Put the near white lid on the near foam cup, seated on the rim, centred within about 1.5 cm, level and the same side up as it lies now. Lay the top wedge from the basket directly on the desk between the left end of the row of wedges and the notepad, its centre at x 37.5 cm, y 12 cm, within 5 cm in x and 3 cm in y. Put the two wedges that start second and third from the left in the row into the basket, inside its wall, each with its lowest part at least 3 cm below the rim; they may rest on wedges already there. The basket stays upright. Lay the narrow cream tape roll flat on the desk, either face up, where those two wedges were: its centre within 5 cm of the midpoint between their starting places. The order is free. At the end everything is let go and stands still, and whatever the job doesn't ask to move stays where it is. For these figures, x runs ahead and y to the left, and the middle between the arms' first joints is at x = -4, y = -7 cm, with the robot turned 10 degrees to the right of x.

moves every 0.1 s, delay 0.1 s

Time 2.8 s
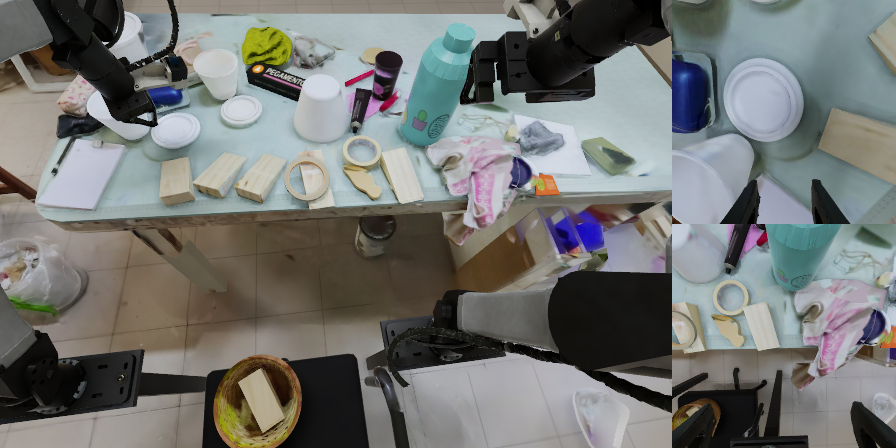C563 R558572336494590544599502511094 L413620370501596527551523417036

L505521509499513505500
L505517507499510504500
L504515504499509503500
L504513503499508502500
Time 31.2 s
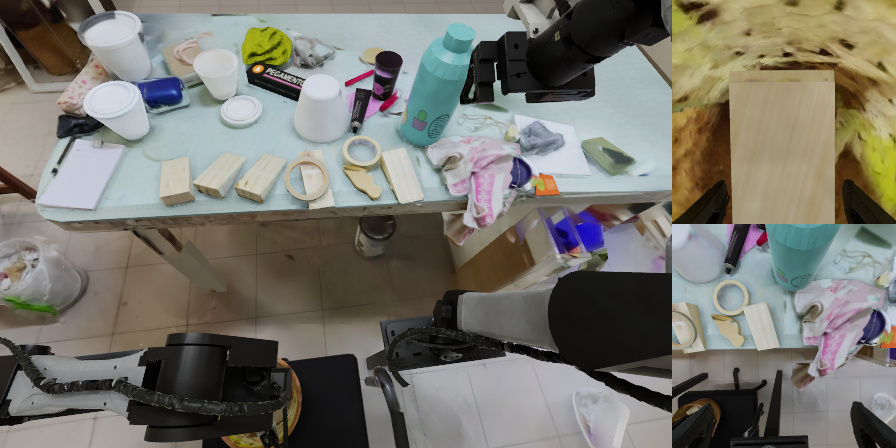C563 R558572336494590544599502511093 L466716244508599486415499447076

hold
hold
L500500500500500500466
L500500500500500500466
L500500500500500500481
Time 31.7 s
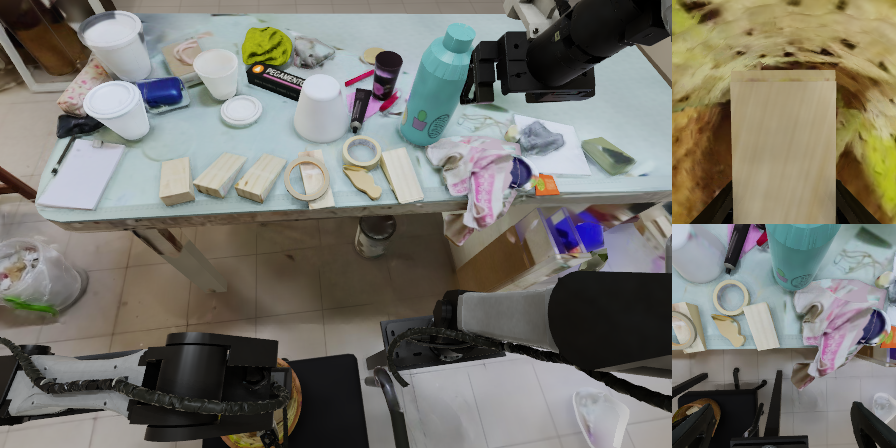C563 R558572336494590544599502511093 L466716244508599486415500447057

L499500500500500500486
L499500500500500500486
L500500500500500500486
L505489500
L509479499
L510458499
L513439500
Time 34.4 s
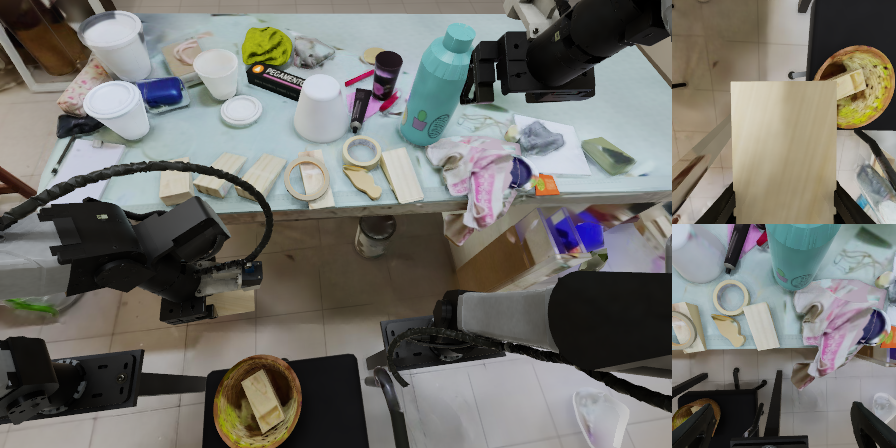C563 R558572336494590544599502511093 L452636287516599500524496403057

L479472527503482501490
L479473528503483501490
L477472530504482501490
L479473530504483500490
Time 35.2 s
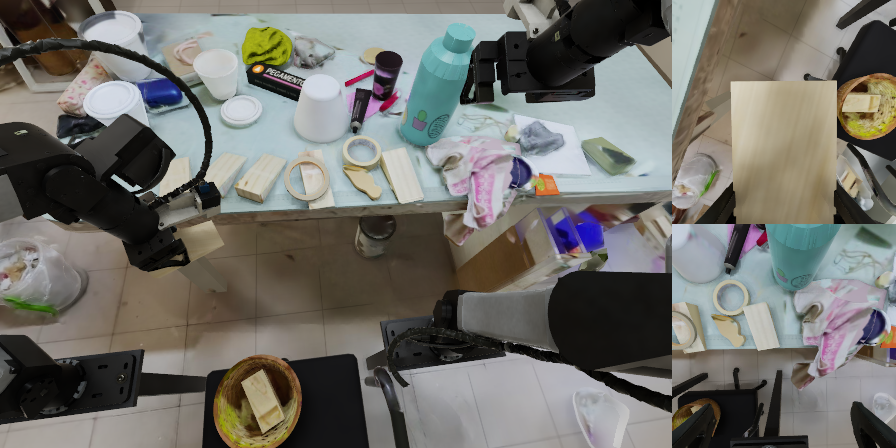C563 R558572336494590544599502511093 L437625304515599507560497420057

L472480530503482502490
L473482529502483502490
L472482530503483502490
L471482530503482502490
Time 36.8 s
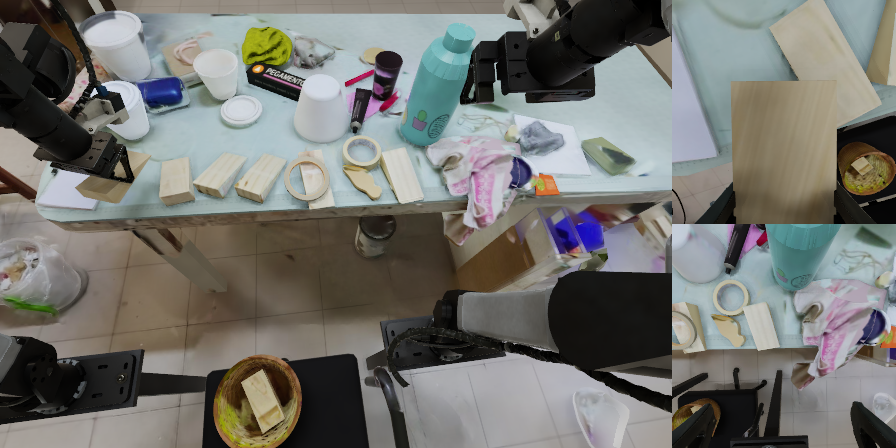C563 R558572336494590544599502511093 L405622334506599511598496483057

L487528518506474504490
L489525512505478504490
L491521511505484504490
L492516513506488504490
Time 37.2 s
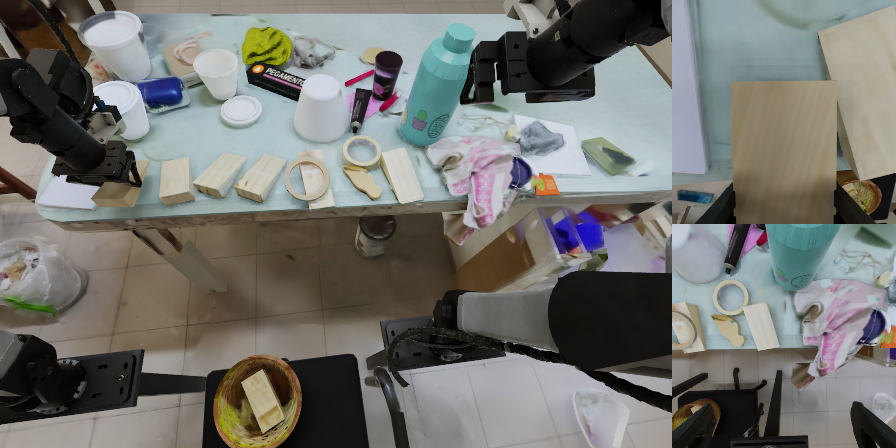C563 R558572336494590544599502511093 L403634336503599511600497507057

L493514511505491504490
L494511509505494504490
L494509508504496504490
L494507507504497504490
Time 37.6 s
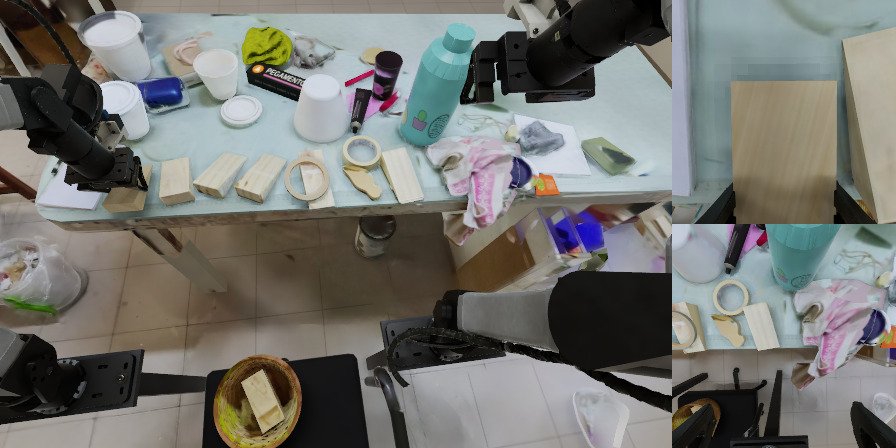C563 R558572336494590544599502511093 L402639337502599512599497512057

L494506507504497504490
L494506506503498504490
L495505505503498504490
L495506505503498504490
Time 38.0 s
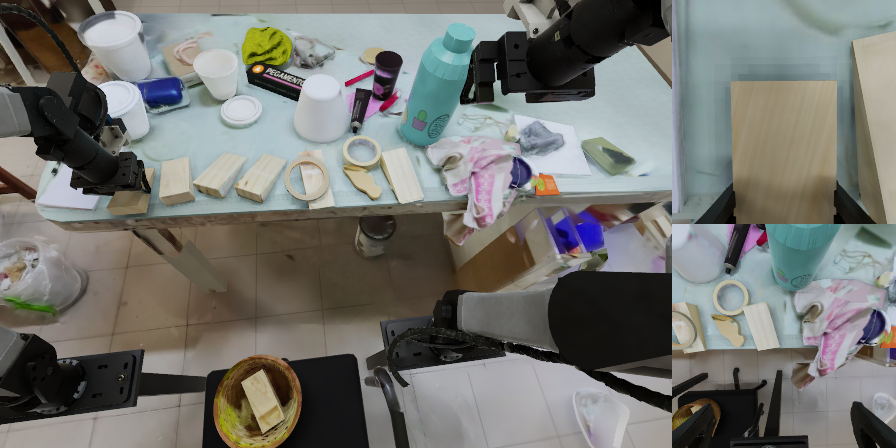C563 R558572336494590544599502511093 L402642338502599513599496513057

L494503504503498504490
L494501505502498504490
L495499504502498504490
L495499503502498504490
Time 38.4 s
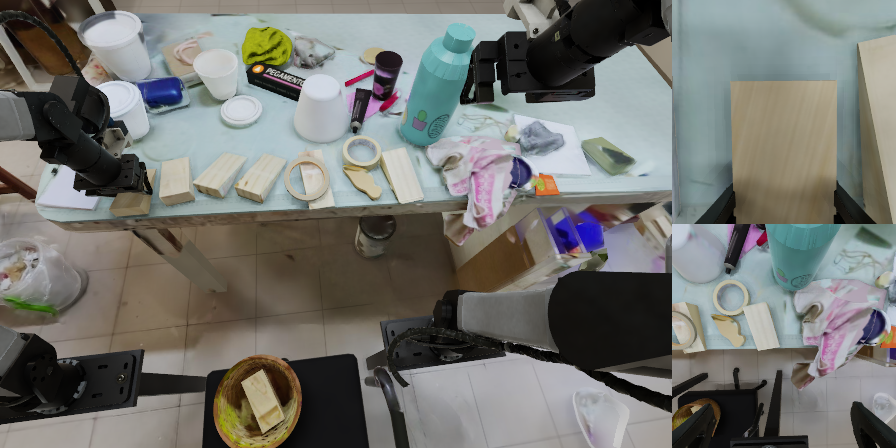C563 R558572336494590544599502511093 L402643338502599514599496513057

L495499503502498504490
L494499503501499504490
L495499502501499504490
L495498502501499504490
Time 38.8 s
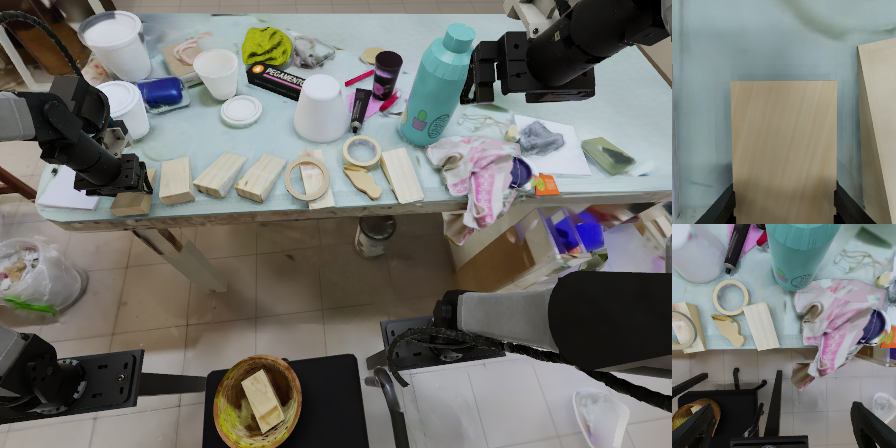C563 R558572336494590544599502511093 L402643338502599515599496514057

L495499502501499504490
L495498502501499504490
L495499502501499504490
L495498502501499504490
L495498502501499504490
L495498502501499504490
L495499502501499504490
L495499502501499504490
L495498502501499504490
L496498502501499503490
L496498502501499503490
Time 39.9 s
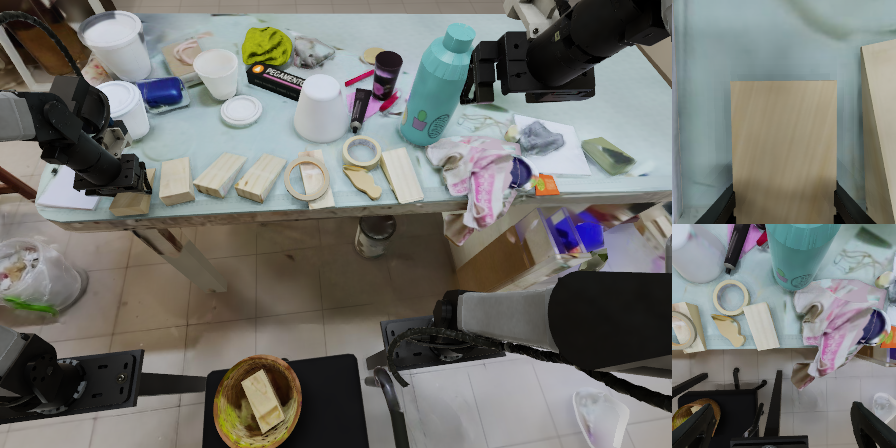C563 R558572336494590544599502511093 L402643338501599515599497514057

L496498502501499503490
L497498502501499503490
L497498502501499503490
L497498502501499503490
L497498502501499503490
L497498502501499503490
L497498502
L498498502
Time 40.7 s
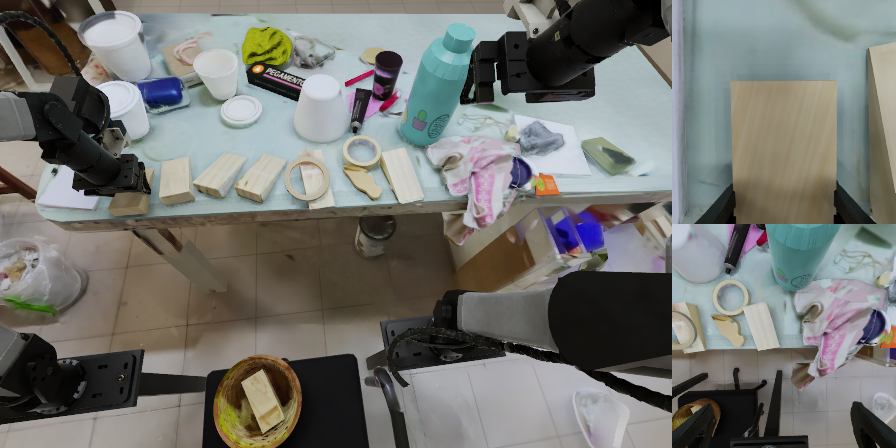C563 R558572336494590544599502511093 L401643338499599515599499515057

L499498502
L500498502
L500498502
L500498502
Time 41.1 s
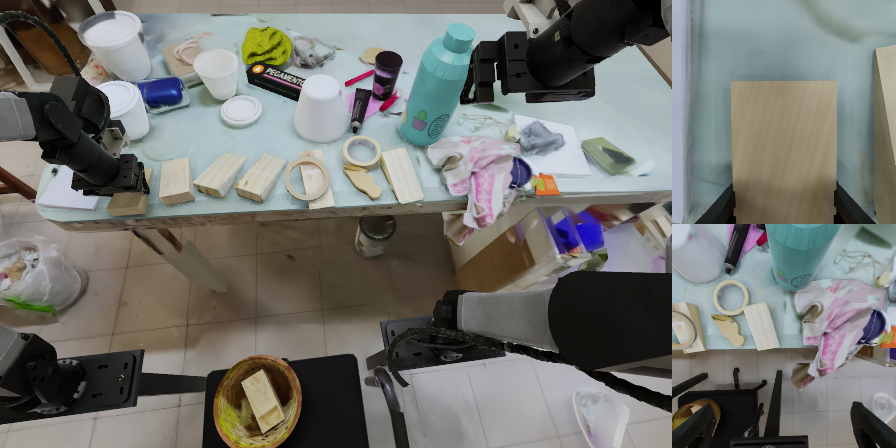C563 R558572336494590544599502511093 L400643338498599515599500515057

L500498502501500500521
L500498502501500500521
L500498502501500500516
L501499502
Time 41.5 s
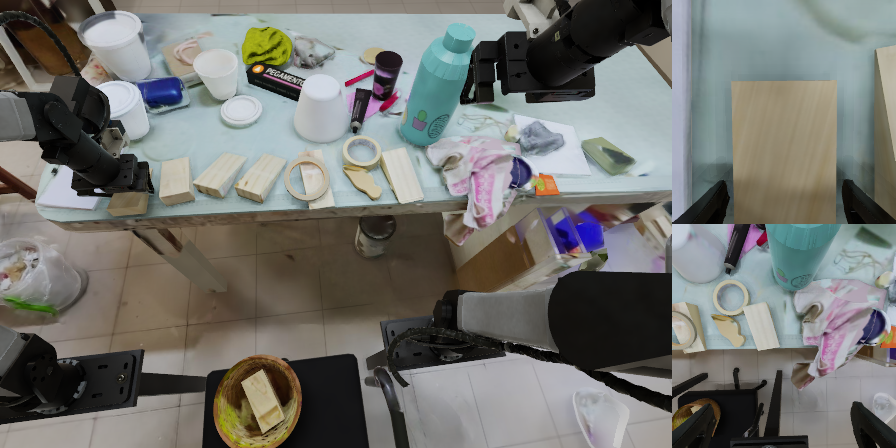C563 R558572336494590544599502511093 L400643338498599515599500515077

L501499502
L500499501
L500488502
L501476503
L501456503500503500500
L502439502501506499500
L519436501500512500500
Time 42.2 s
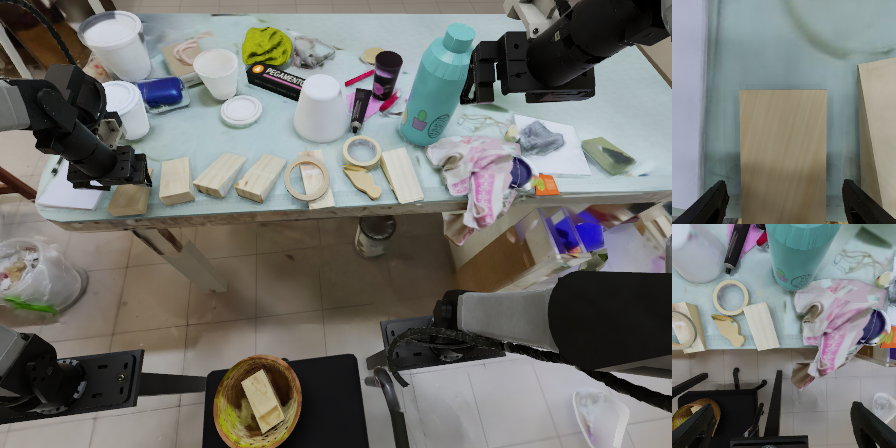C563 R558572336494590544599502511093 L400635342498599516599500515077

L537441499499517499500
L549463498497518499500
L550482496495516500500
L544496497494513500500
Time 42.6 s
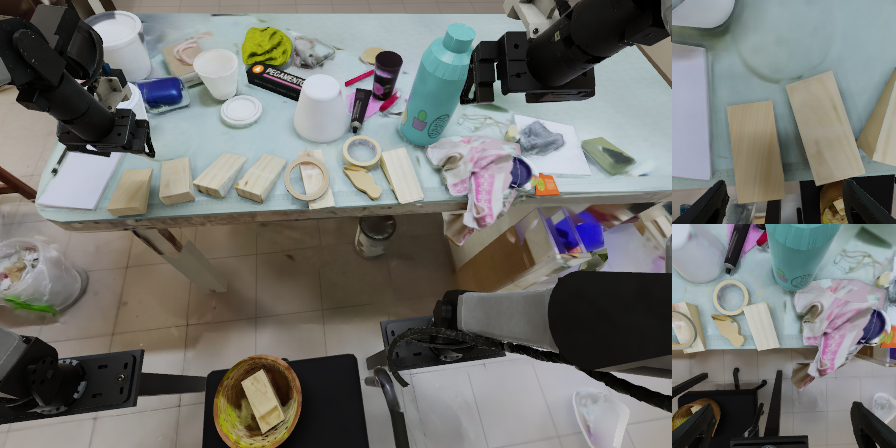C563 R558572336494590544599502511093 L413619346500598521600500499077

L529503497494508500500
L529502500496507500500
L533499503497508500500
L541497508498509499500
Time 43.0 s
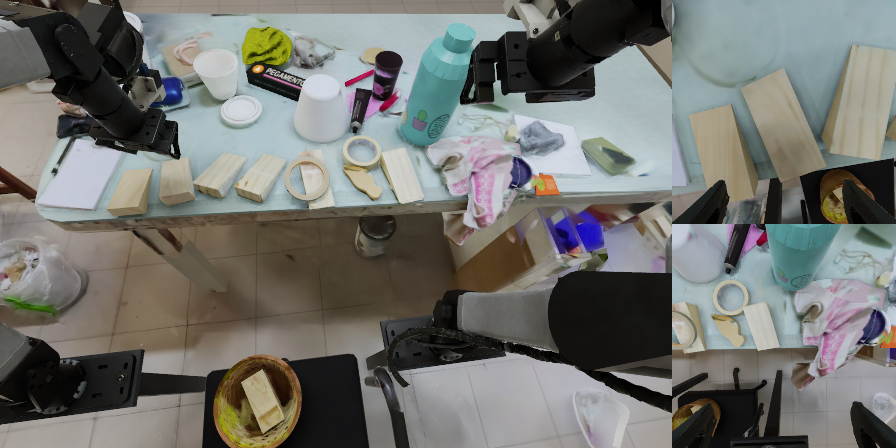C563 R558572336494590544599502511093 L422620347501599517600500490077

L533499505498507499500
L528505502498507500500
L524508501497507500500
L524509504498507500500
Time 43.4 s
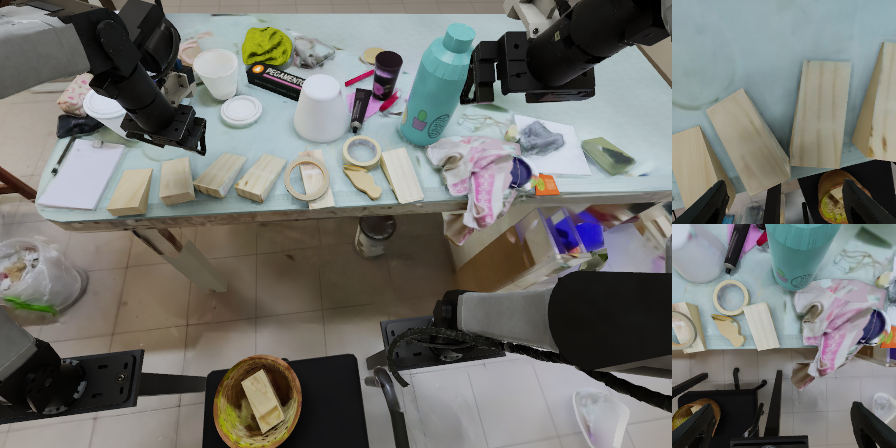C563 R558572336494590544599502511093 L433620350503598517598500481077

L524508504498507500500
L520507502498507500500
L514507501499506499500
L509508500499505499500
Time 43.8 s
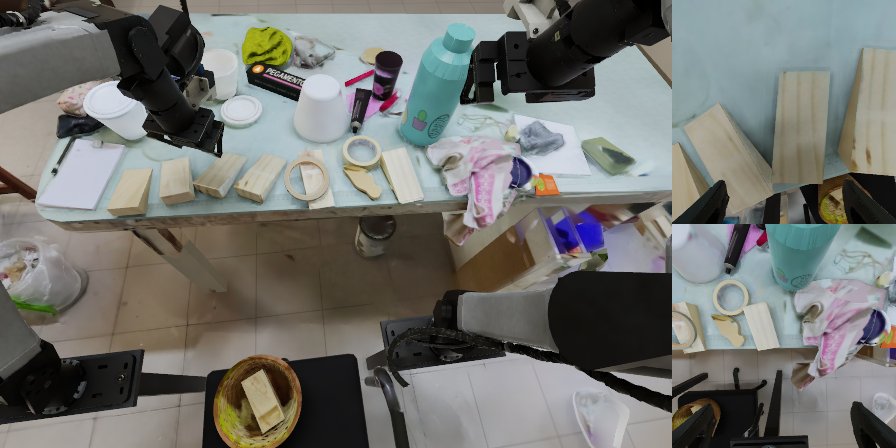C563 R558572336494590544599502511093 L440623352504599516597500476077

L507509499499505499500
L507512499499505499500
L507515498498506500500
L507517497498506500500
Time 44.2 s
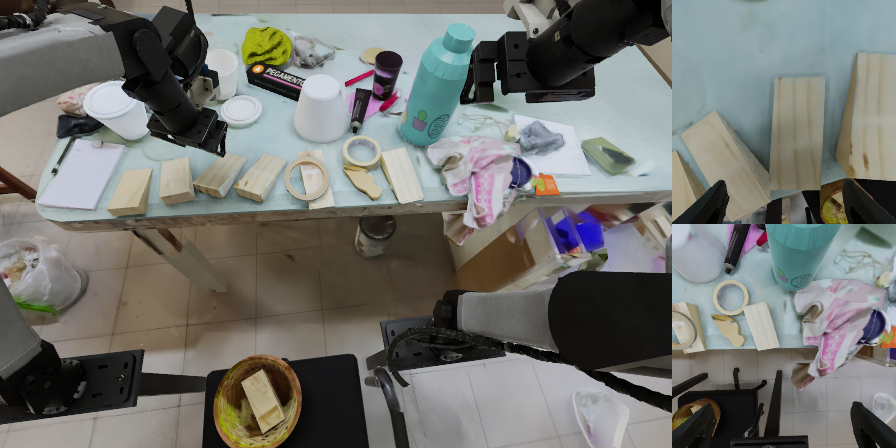C563 R558572336494590544599502511093 L441623353504598517597500474077

L506515496497505500500
L505512496498504500500
L505508496498504499500
L504507496498504499500
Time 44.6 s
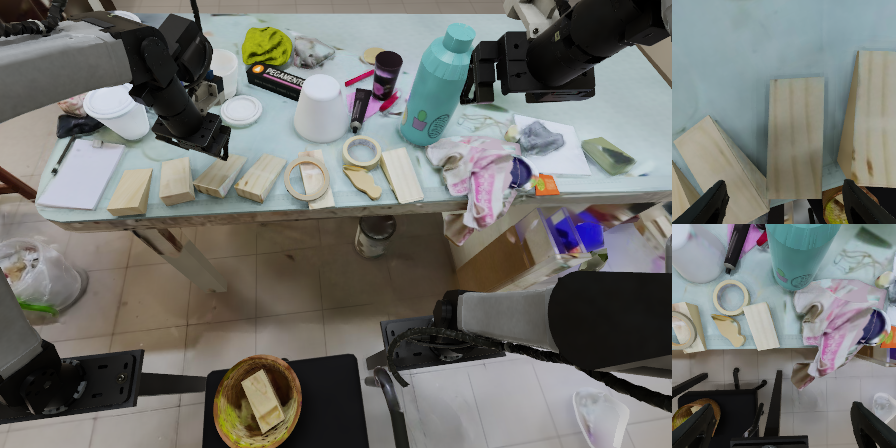C563 R558572336494590544599502511093 L441626353504599517596501472077

L504507496498503499500
L504507495498503499500
L504507495497503499500
L503506495497503499500
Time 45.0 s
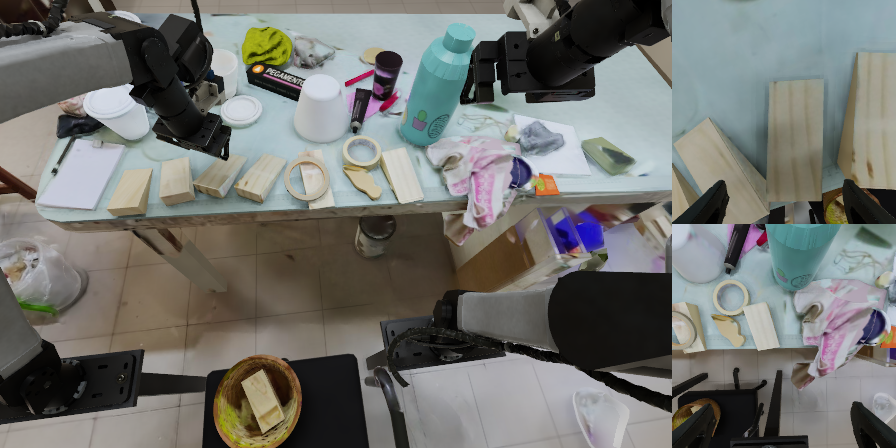C563 R558572336494590544599502511093 L441626353504598517596501472077

L503506495497503500500
L503506495497503500500
L503506495497503500500
L504505495497503499500
L504505495498503499500
L503504495498502499500
L503504496
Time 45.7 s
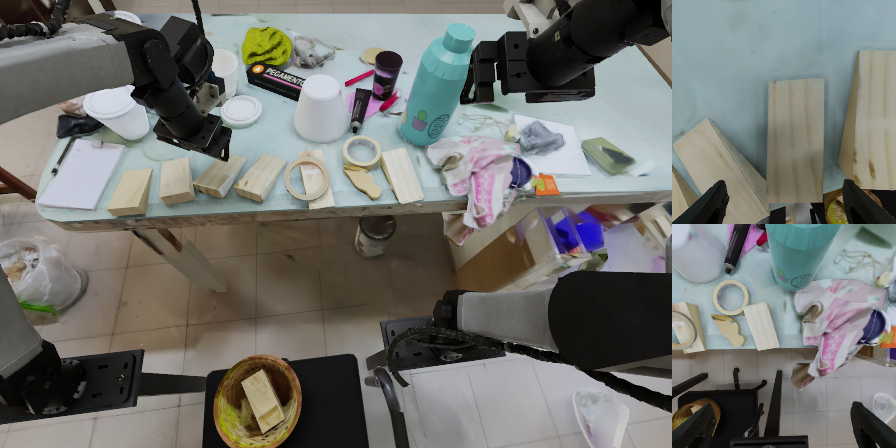C563 R558572336494590544599502511093 L441627353504599517596501471077

L503504495
L503504496
L503504496
L502504495
L502504496
L503504496
L503504496
L502504496
L503504496
L503504496
L503504496
L504514495498502500493
L506524495498502500493
L506523495498502499500
L506524497
L505521499
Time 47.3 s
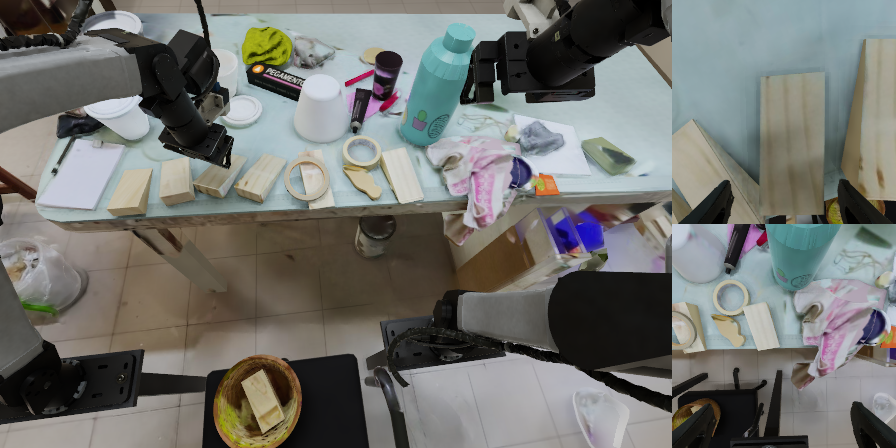C563 R558572336494590544599502511093 L442632352503599515595501470071

L505521500
L505519499
L505517499
L505515499
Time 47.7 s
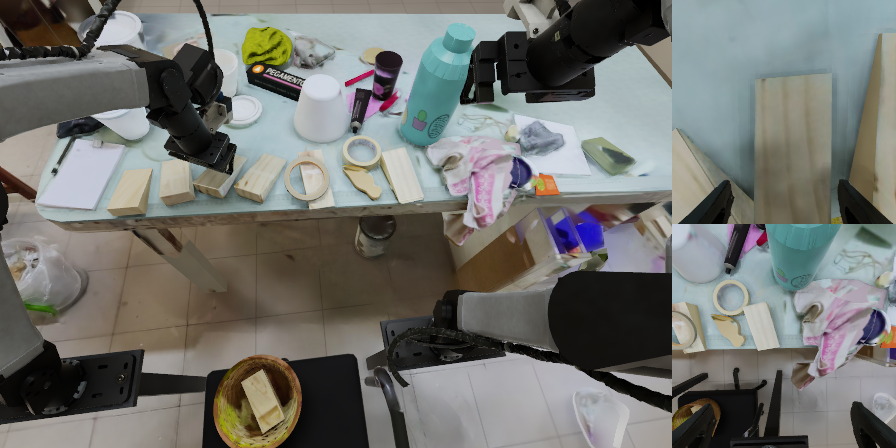C563 R558572336494590544599502511093 L442637352504599515595501470071

L504514498
L504514498
L503515497
L503514497
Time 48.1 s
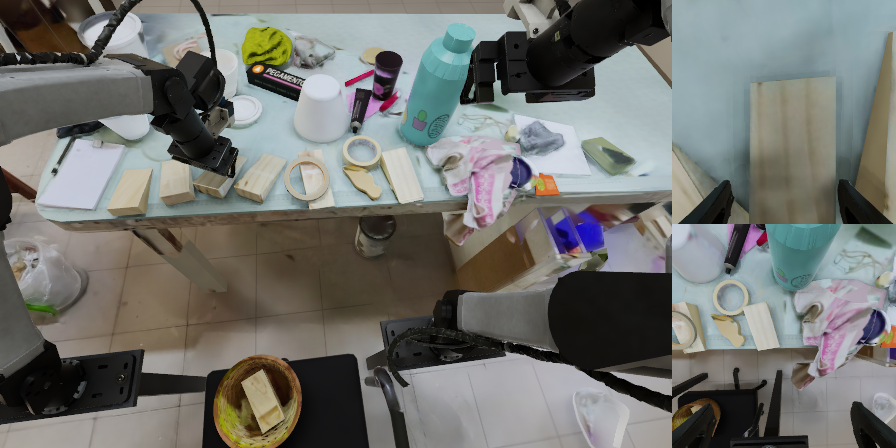C563 R558572336494590544599502511093 L443639352504599516595501470071

L503511497
L503508497
L504506497
L503505496
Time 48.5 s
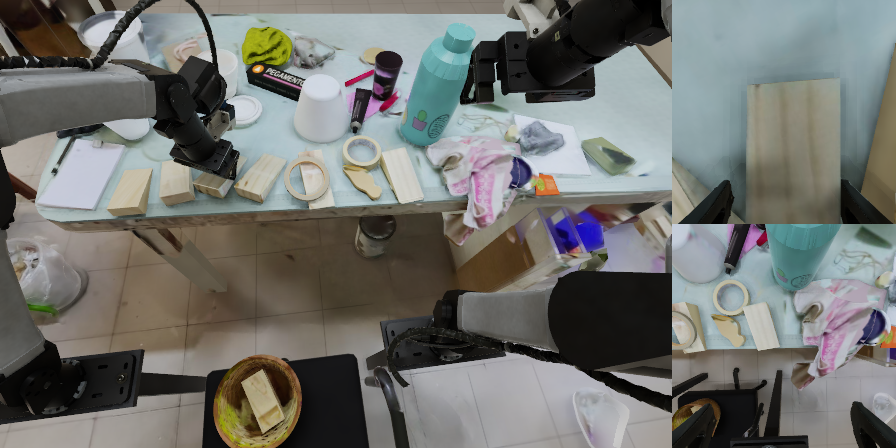C563 R558572336494590544599502511093 L443641352504599516595501470071

L503505496
L503505496
L503506496
L503505496
L503505496
L503505496
L503506496
L503506496
L502505496
L502504496
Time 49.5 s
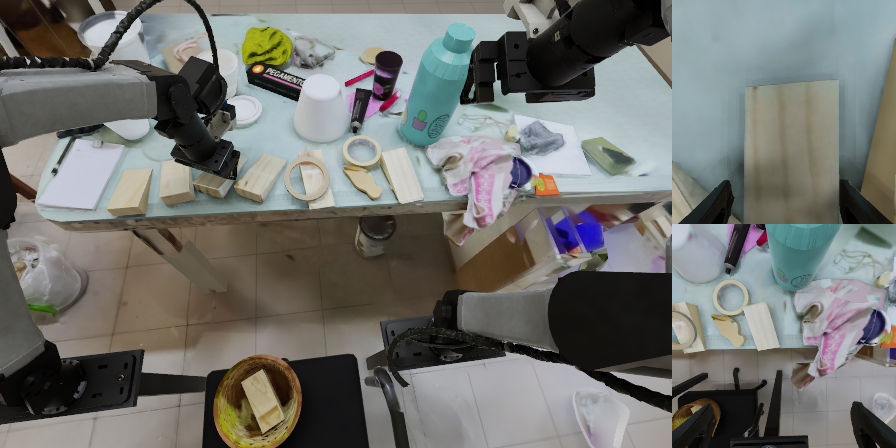C563 R558572336494590544599502511093 L443642352504599516595501470071

L502504496
L502504496
L502504496
L502504496
L502504497
L502504496
L501503497
L501503497
L501502498
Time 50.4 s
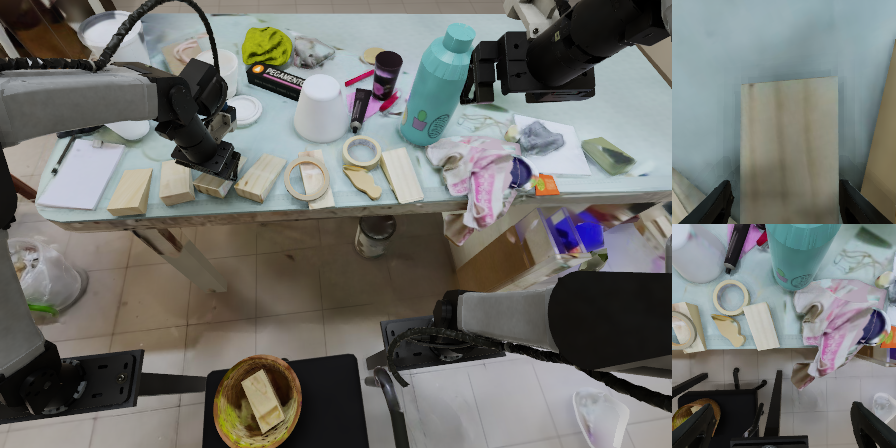C563 R558572336494590544599502511093 L443642352505599516595500470071

L501502498
L501502498
L501502498499501500472
L501502498499501500472
L501502498499501500485
L501501498499501500487
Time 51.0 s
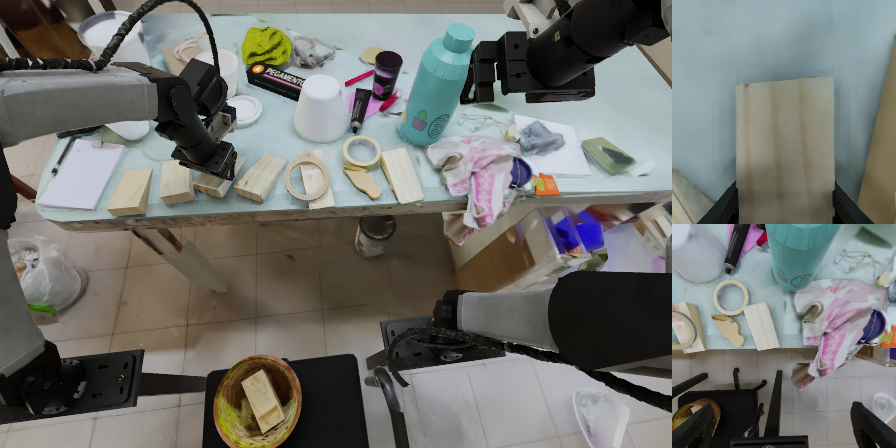C563 R558572336494590544599502511093 L443642352505599516595500469056

L501502499499501500487
L501501499499501500487
L501490500
L502479501
L502459502500504500490
L503443503500508500490
L503441492500515500490
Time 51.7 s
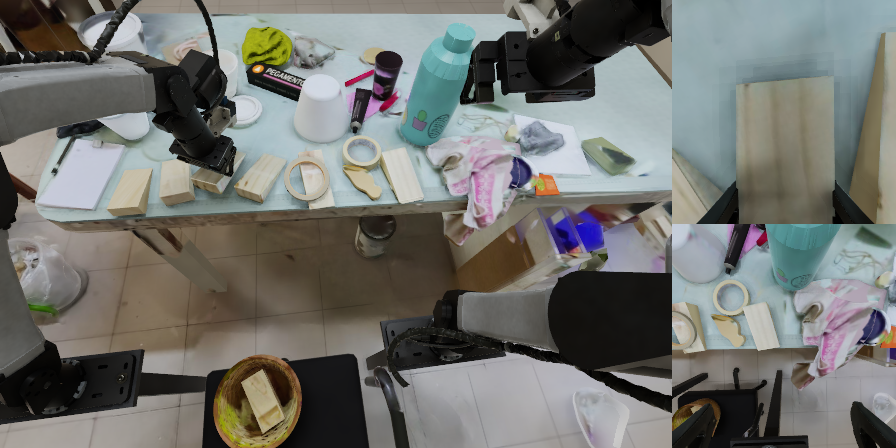C563 R558572336494590544599502511093 L444637353504599515595500468056

L502444480500521500490
L502458462499525500490
L505464453499527499490
L506472463501521498490
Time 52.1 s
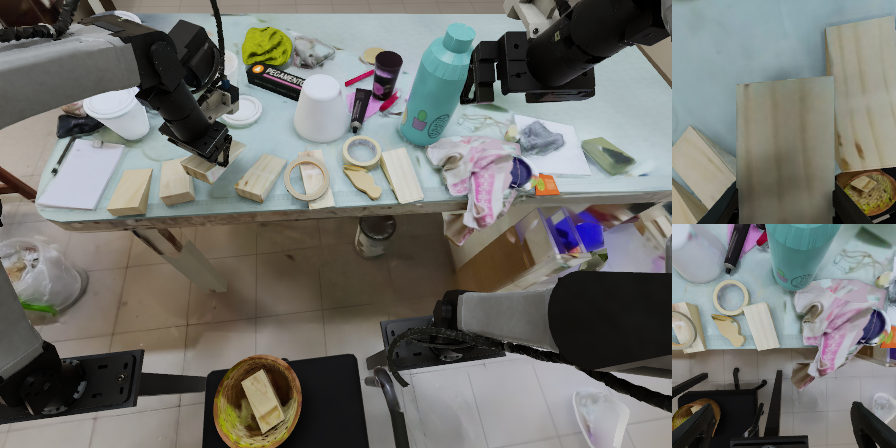C563 R558572336494590544599502511093 L445626348506599513587501452056

L507482464501520498490
L508490464502519498490
L508494461502519498490
L511491461503519497490
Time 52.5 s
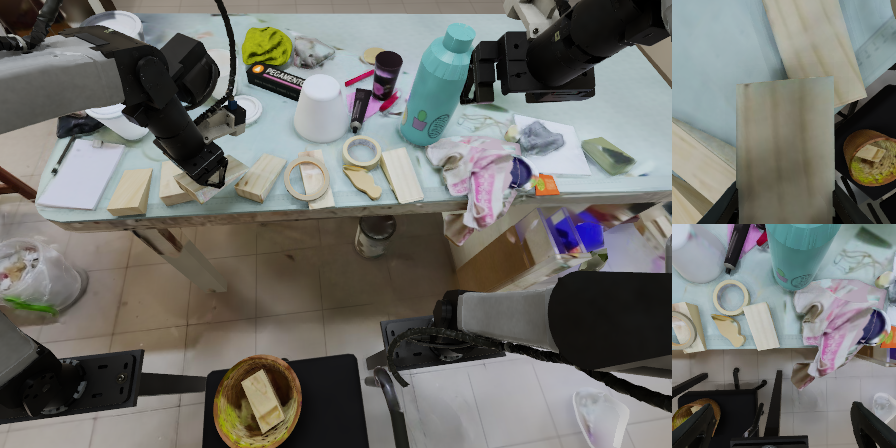C563 R558572336494590544599502511093 L447625333507600506574499433056

L514489464505520495490
L513490467505518495490
L512493466504519495490
L513495465504519495490
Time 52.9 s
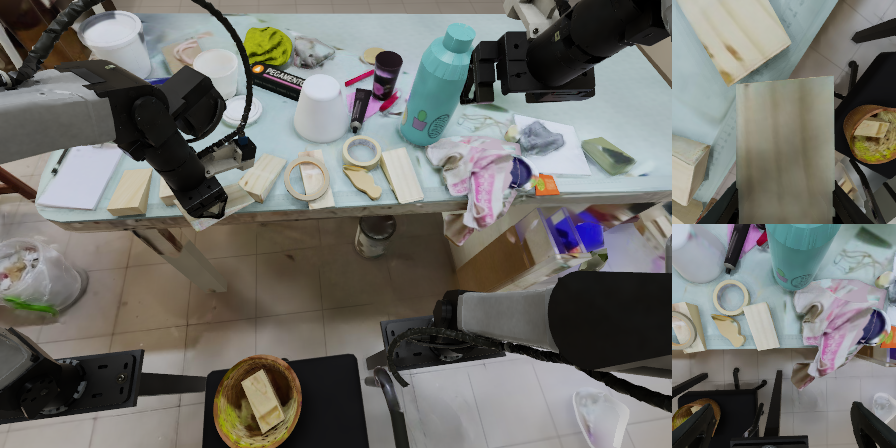C563 R558572336494590544599502511093 L450626322508600505562499421056

L512496466504518495490
L512497465504519495490
L513498465504519494490
L512499468503518495490
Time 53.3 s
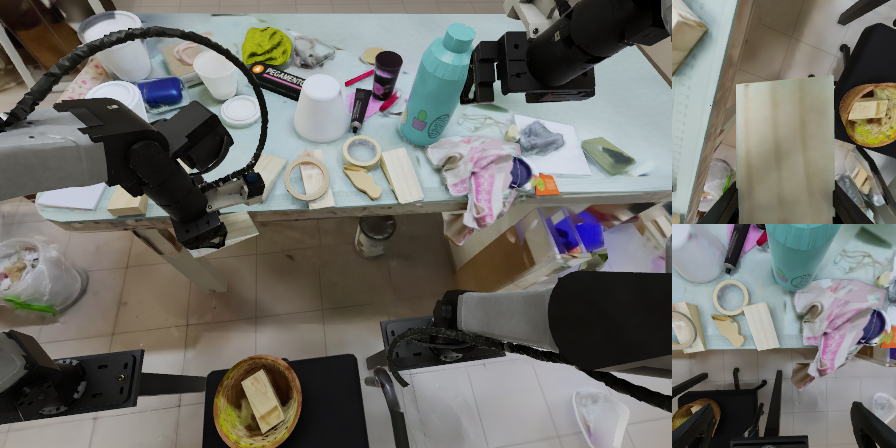C563 R558572336494590544599502511093 L453629307510599503543499410056

L512500466503518495490
L513502466503518494490
L512502467502517494490
L512503467502518494490
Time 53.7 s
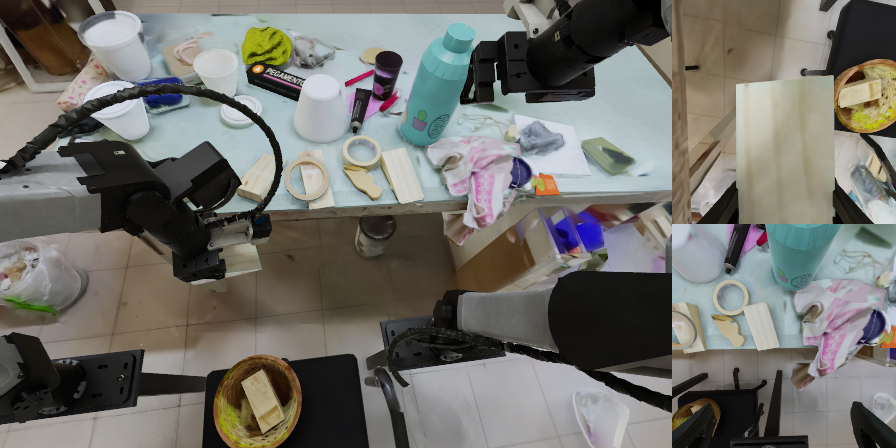C563 R558572336494590544599502511093 L455633297510599501527498404056

L513505467502518494490
L512505469502517495490
L512507468501517495490
L513509468501518494490
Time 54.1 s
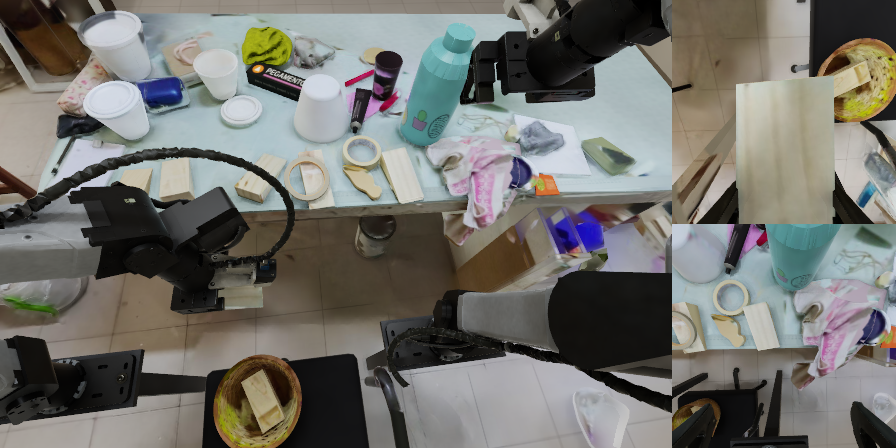C563 R558572336494590544599502511093 L458637285511599499508498400056

L512508469501517494490
L512510468501517494490
L514511469501517493490
L514511471501516493490
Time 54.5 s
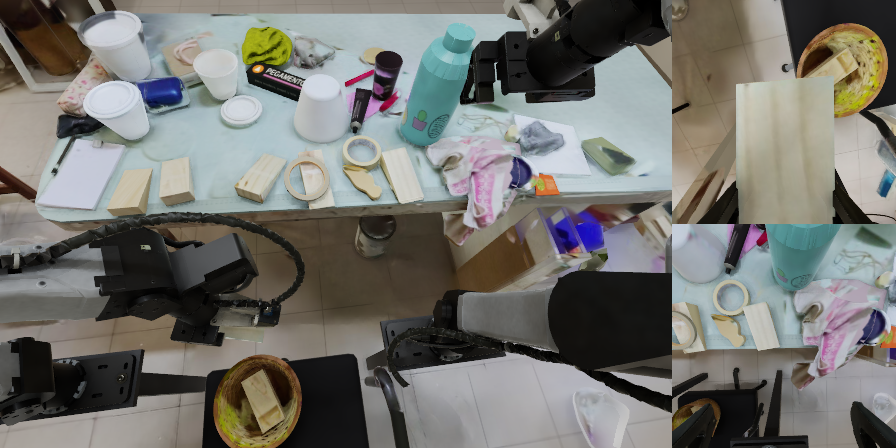C563 R558572336494590544599502511093 L459643274510599497489498401056

L513514470500517494490
L514517470500517494490
L512519470499517495490
L511523470499517496490
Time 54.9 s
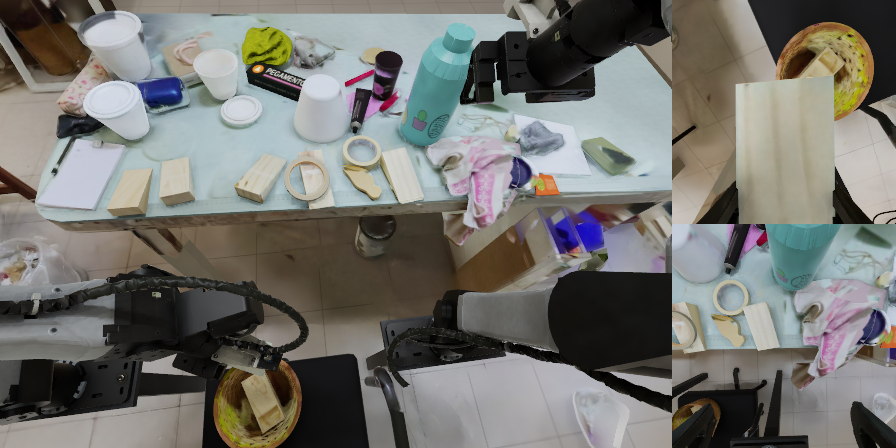C563 R558572336494590544599502511093 L462651262511599495468499405056

L512524470499517496490
L513523472499516495490
L512526474498517495490
L513528476498518495490
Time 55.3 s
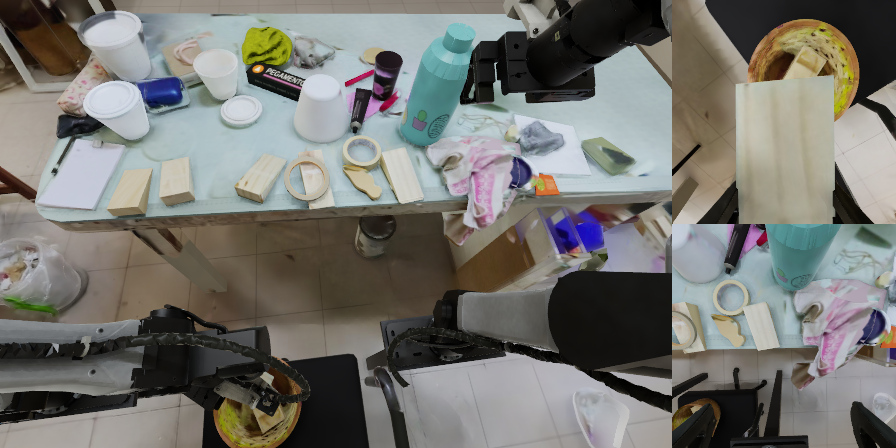C563 R558572336494590544599502511093 L463660253509599493452498413056

L512527479498517495490
L511529481498518495490
L512532483498519494490
L512530485498518494490
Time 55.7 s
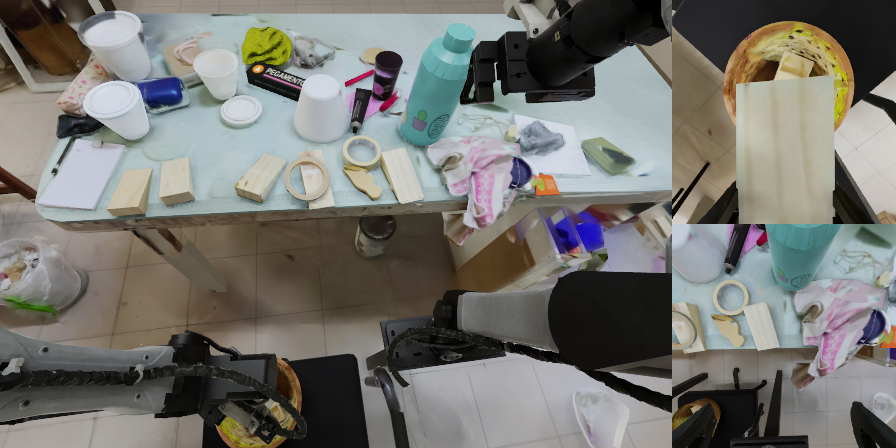C563 R558572336494590544599502511093 L464669248507599491439497421056

L510529487497518495490
L511524490497516494490
L511522492497515495490
L512518492497513495490
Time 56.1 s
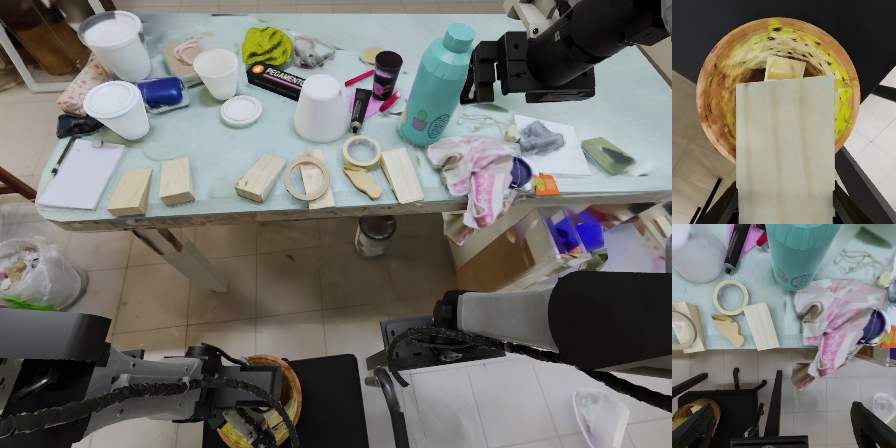C563 R558572336494590544599502511093 L463682245505599489426497433056

L513512493497511495490
L514508493497509495490
L512507494497508495490
L509507494497507496490
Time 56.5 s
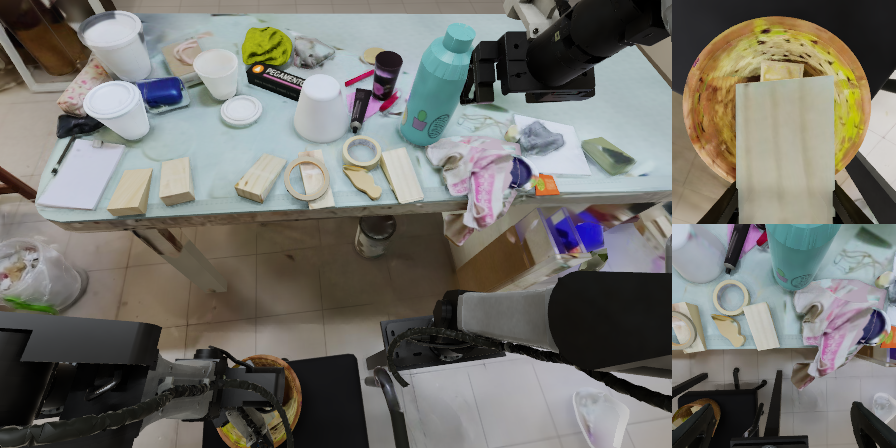C563 R558572336494590544599502511093 L465686244506599489420498440056

L507507495498506497490
L506506495498506498490
L507506495498506498490
L507505496497505498490
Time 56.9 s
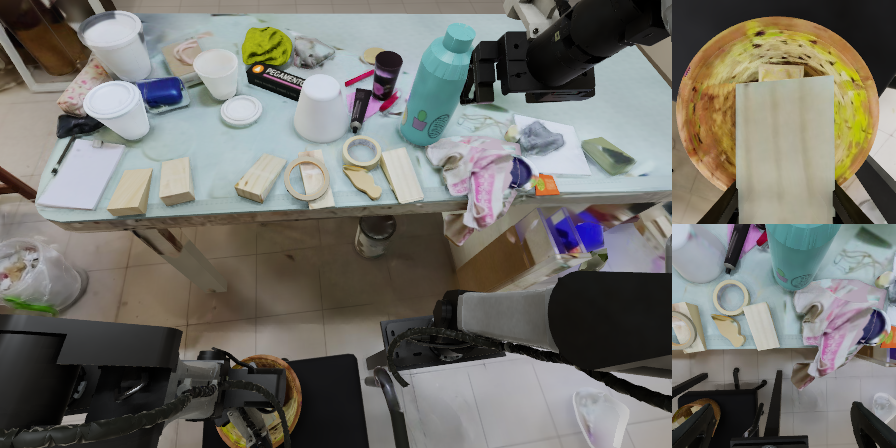C563 R558572336494590544599502511093 L465689244506599488417499444056

L506502496497503498490
L505500496497502498490
L505498496497501499490
L504498496
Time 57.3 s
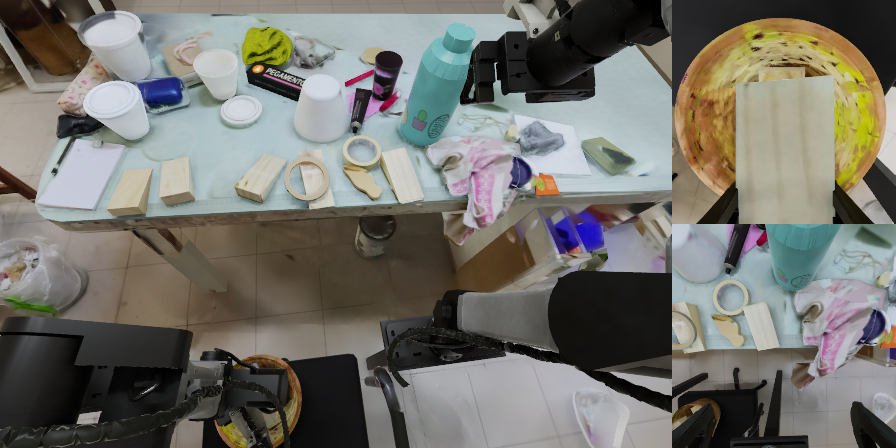C563 R558572336494590544599502511093 L466690244507599488416499446056

L503498496
L502498497
L502498497
L502499497
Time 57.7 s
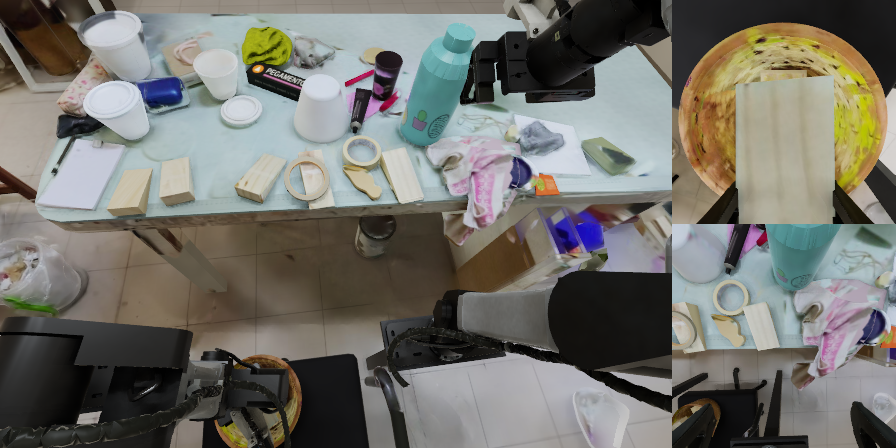C563 R558572336494590544599502511093 L466690244507599487416499446056

L502499498
L502499498
L502499498
L502499498
L502499498
L501499498
L501499498
L501499498
hold
L501499498
L501499498
L501499499
hold
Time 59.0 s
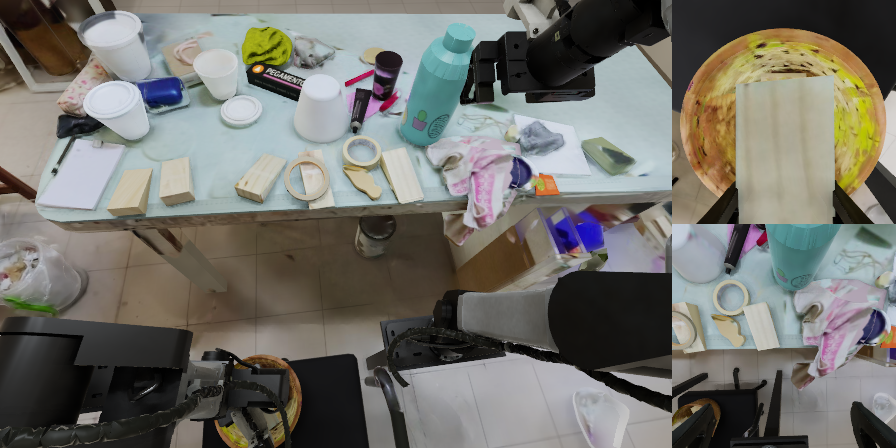C563 R558572336494590544599502511093 L467690243508599486416499447056

hold
L500508500
L500517500
L500530500
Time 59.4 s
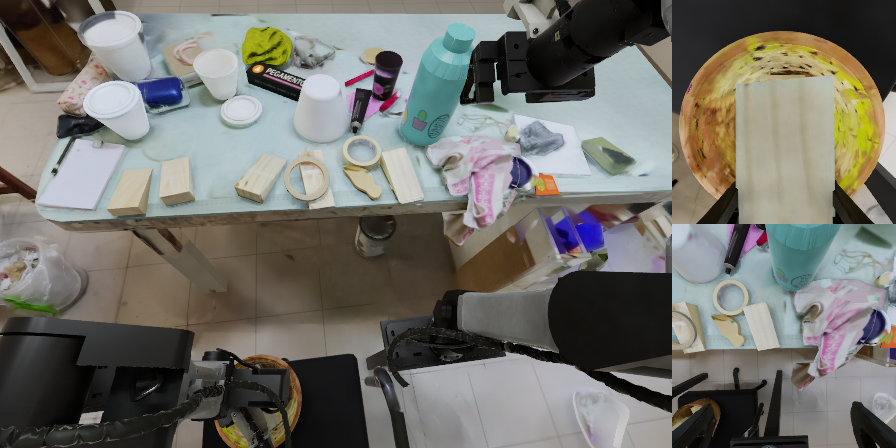C563 R558572336494590544599502511093 L467691243507599485415498447056

L501536500
L504534500
L507529500500500496490
L510517500500500495490
